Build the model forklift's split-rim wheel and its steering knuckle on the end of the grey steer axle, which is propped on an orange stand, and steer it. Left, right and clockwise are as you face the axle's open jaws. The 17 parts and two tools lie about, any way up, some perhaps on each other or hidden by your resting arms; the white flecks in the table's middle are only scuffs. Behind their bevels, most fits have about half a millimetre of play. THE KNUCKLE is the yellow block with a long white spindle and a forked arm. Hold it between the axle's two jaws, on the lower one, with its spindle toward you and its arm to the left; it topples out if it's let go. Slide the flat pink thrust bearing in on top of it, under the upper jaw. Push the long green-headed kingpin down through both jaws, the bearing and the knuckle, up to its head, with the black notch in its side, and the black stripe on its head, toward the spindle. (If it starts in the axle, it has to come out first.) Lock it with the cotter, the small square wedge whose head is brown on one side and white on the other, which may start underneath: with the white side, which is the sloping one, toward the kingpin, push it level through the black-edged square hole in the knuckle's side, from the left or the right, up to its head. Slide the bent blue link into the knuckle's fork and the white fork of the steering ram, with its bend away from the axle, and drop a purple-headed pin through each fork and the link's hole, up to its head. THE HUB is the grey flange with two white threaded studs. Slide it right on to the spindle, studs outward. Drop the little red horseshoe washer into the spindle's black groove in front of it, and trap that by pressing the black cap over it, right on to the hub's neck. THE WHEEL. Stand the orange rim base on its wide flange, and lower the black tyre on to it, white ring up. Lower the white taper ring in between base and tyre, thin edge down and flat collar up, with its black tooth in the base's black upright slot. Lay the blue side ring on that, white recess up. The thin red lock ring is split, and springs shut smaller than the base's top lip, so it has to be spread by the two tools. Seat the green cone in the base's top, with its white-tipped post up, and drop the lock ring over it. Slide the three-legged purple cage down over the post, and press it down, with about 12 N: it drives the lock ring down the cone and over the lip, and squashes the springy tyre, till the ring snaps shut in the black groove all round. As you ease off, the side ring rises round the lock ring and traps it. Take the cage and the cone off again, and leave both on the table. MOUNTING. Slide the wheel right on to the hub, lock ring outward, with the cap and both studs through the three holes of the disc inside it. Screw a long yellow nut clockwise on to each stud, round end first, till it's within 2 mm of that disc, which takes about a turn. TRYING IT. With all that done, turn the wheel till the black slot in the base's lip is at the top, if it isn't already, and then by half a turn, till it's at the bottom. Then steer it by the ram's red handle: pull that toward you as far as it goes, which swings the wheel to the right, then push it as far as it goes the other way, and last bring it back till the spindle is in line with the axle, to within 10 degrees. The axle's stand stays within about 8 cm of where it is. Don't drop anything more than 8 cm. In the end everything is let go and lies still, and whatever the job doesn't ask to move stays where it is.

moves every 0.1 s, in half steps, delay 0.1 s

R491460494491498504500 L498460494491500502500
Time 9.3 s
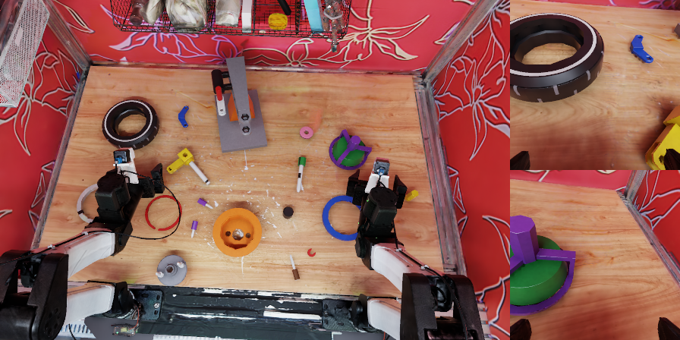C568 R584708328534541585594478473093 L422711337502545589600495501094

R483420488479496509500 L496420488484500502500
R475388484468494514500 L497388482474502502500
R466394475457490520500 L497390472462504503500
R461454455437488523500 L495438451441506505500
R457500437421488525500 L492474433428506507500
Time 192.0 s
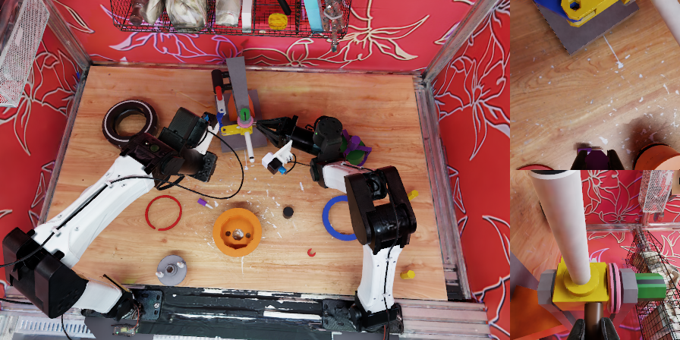C568 R501688357408499538501400500014 L473689329526589537590491458013

L538440607569516475490
L536438603566514475490
L531438587559512478490
L532438579554510479490
L530444570550510480490
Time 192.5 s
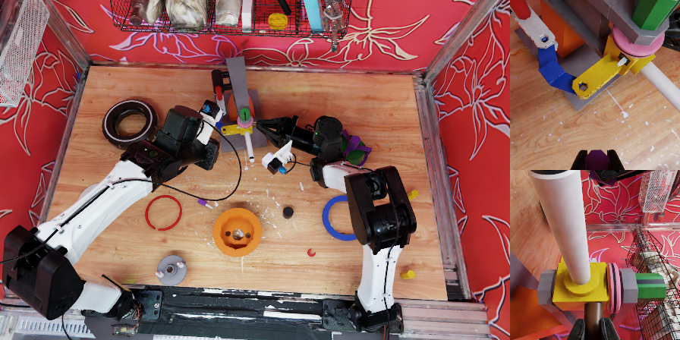C568 R501688357408499538501400500014 L477687342537574556586494450013

L527450565547510482490
L521454557541508484490
L518460554538508487490
L517466549533506487490
L517474545532506489490
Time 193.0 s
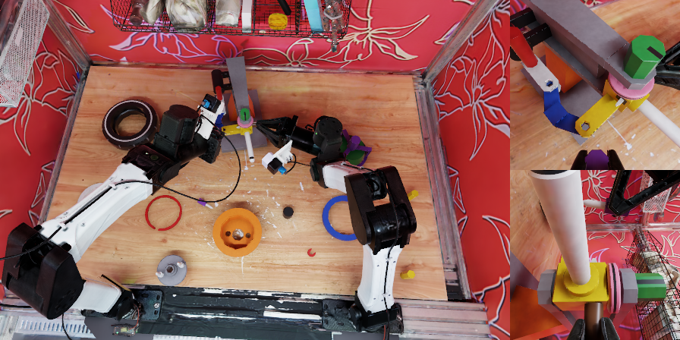C568 R501688357408499538501400500014 L480683348545561565584496446013

L517480545530506490490
L515482544528506491490
L513480540527506492490
L510476533522504493490
L508476527521502494490
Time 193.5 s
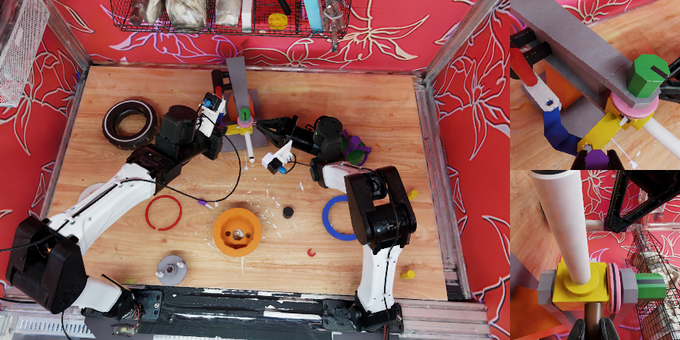C568 R501688357408499538501400500014 L481684352548555568583497444013

L505478524518502494490
L504480522516502495490
L504480522515502496490
L505482519513502498490
L505484516510502497490
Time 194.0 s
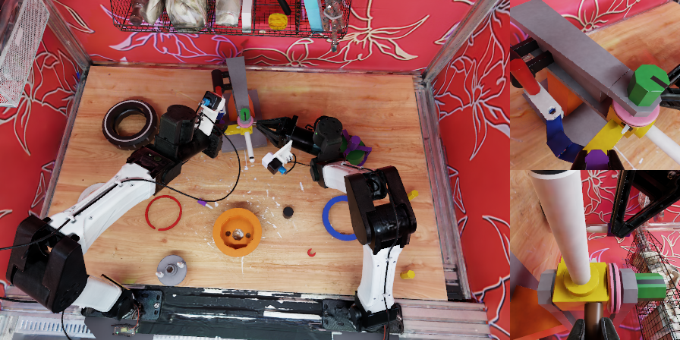C568 R501688357408499538501400500014 L482682353549552570582499443013

L504486512509500498490
L503488508506500498490
L501492504
hold
hold
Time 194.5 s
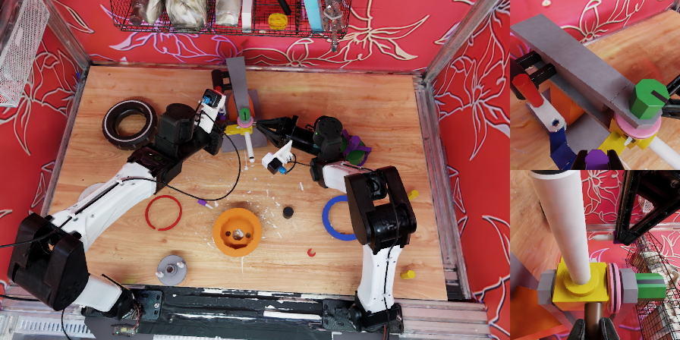C568 R501688357408499538501400500014 L482681355550548572582500442013

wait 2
L497506500
L496510501
L496516501
L497520500
L499520498
L499514498
L499508498
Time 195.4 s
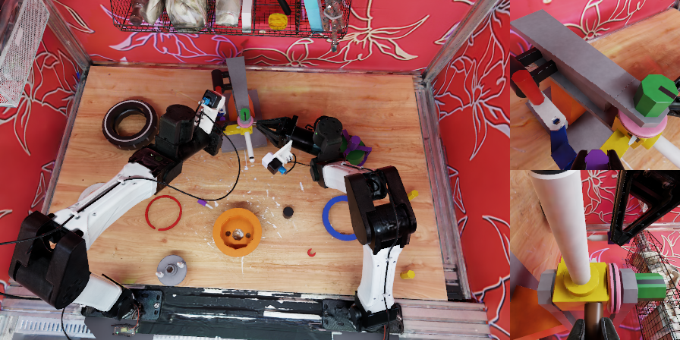C568 R501688357408499538501400500014 L482682355550548572582500443013

L499506498
L498506497
L499506496
L500504497
hold
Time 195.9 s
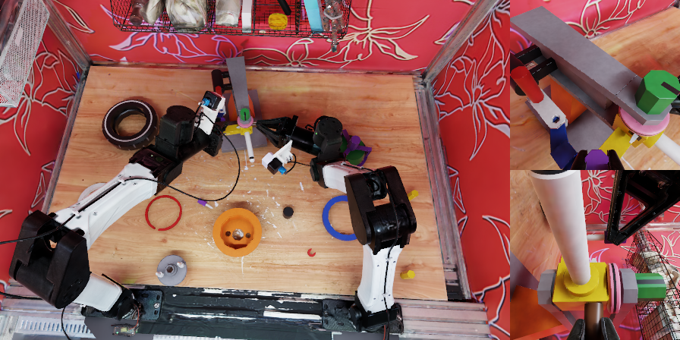C568 R501688357408499538501400500014 L482683355550548572582500443013

hold
L502504499
L500512500
L500512500
L502516499
L501516502
L501514502
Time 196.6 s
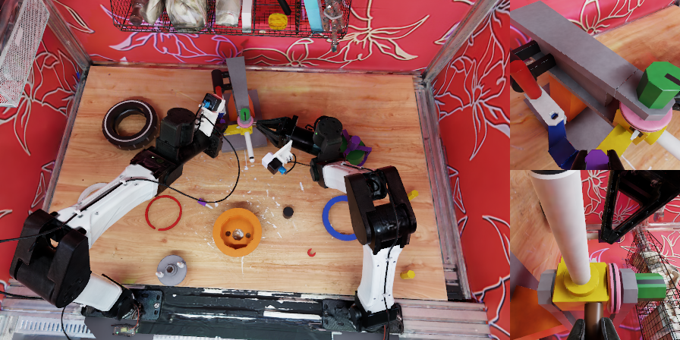C568 R501688357408499538501400500014 L482685355550548572582500443013

L501512502
L501508502
hold
hold
hold
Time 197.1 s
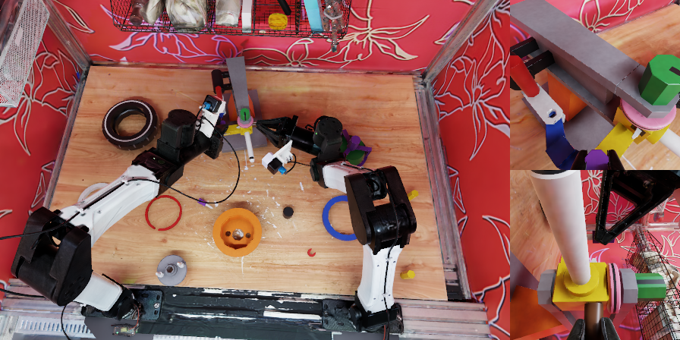C568 R501688357408499538501400500014 L482686355550548572582500443013

L500508500498500501509
L500514500
L500514500
L500518500
L500516500
L500512500
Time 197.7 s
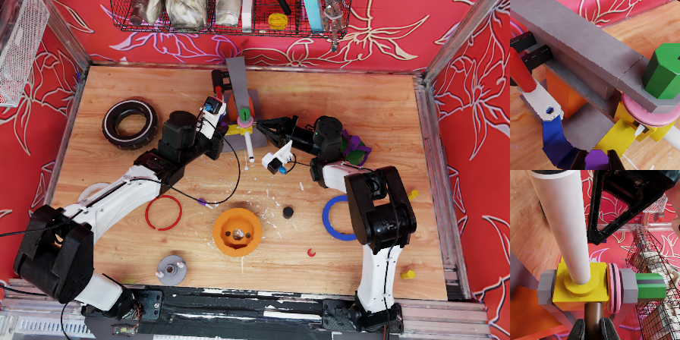C568 R501688357408499538501400500014 L482689355550549571582500443013

L500506500
L500506500
L500506500
L500506500
L500506500
L500504500
L500504500
L500504500
L500504500
L500504500
L500504500
L500504500
hold
L500504500500500500514
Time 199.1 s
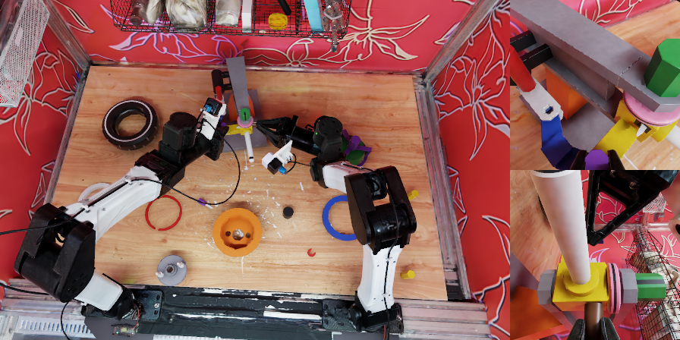C568 R501688357407499538501400500014 L482689355550548572582500443013

L500504500500500500511
L499500498500500500506
L499500496
L499500496
L498500497
L498500497
L498500497
L499500496
L499500496
L498500497
L498500497
L499500496
L498500497
L499500496
L498500497
hold
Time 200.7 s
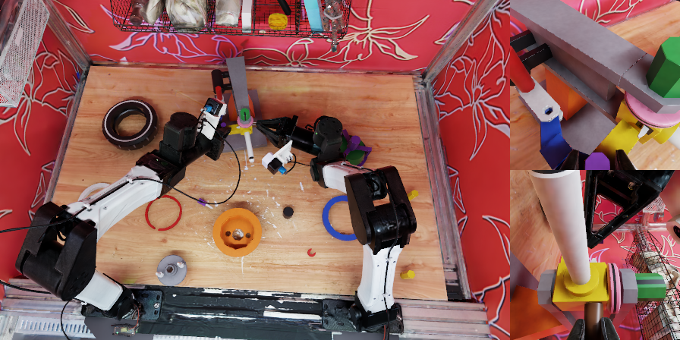C568 R501688357407499538501400500014 L482690356550548572582500443025

hold
hold
hold
L494488492
L491474484
L486462478
